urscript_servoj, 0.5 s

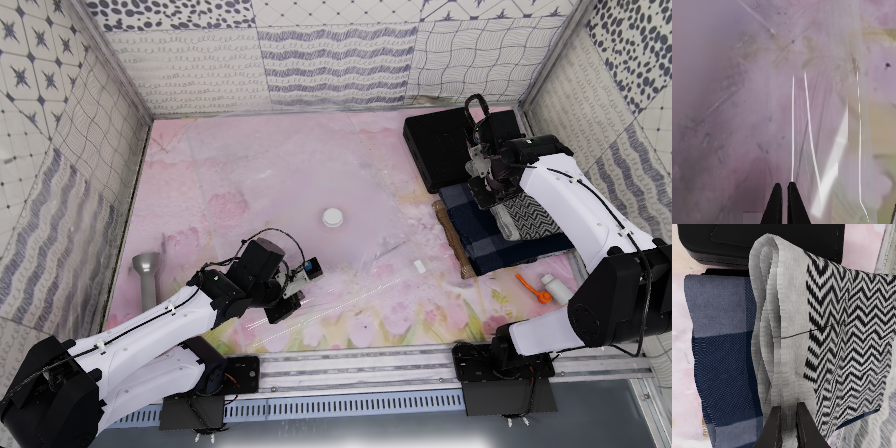R joints 8 84 71 -59 19 -11, 322 -314 159, 31 -28 -91, 21 -91 36, 9. L joints -40 59 24 -26 14 24, 151 118 50, 19 -50 -84, -93 -37 1, 3. Camera -106 44 842, 48 -2 -88, -5 -100 -1
servoj([0.1402, 1.4696, 1.2430, -1.0365, 0.3382, -0.1905]) # right
rq_move(230) # right
servoj([-0.7058, 1.0218, 0.4205, -0.4478, 0.2358, 0.4122]) # left
rq_move(246) # left

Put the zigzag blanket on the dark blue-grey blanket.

servoj([0.1403, 1.4882, 1.1506, -1.0017, 0.2418, -0.1401]) # right
rq_move(255) # right
servoj([-0.7050, 1.0291, 0.4107, -0.4300, 0.2182, 0.4042]) # left
rq_move(255) # left
